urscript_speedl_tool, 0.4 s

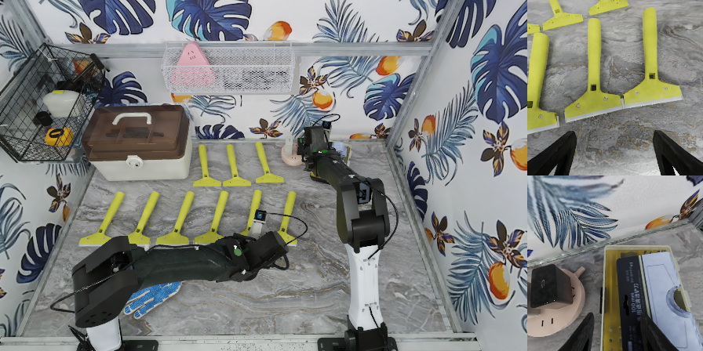R 205 791 735, 28 63 73, 94 -3 -33, 46. L -17 803 394, 11 73 68, 98 5 -21, 77. Camera 883, 0 78 63, 100 0 0

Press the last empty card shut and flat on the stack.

speedl(in_tool([0.034, 0.000, -0.031, 0.01, 0.01, 0.01]), a=5) # right
rq_move(127) # right
speedl(in_tool([0.000, 0.000, 0.000, 0.00, 0.00, 0.00]), a=5) # left
rq_move(39) # left
